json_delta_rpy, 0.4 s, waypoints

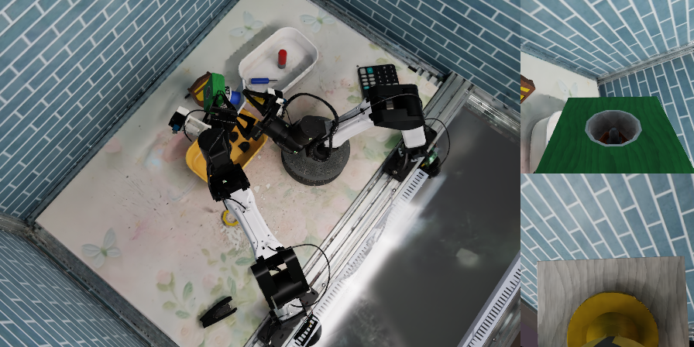R 423 -23 266, 95 14 28, 19 46 -87, 88. L 467 21 292, 67 -71 -22, -17 -44 88, 72. Camera 72 344 1417, 17 -21 -96, -79 -62 0

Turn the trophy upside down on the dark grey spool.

{"right": {"position": {"x": -1.0, "y": -2.1, "z": -3.8}, "rotation": {"roll": -0.7, "pitch": 0.9, "yaw": -1.1}}, "left": {"position": {"x": 74.0, "y": 36.1, "z": 37.4}, "rotation": {"roll": 0.5, "pitch": 0.6, "yaw": 6.2}, "grip": 0.33}}
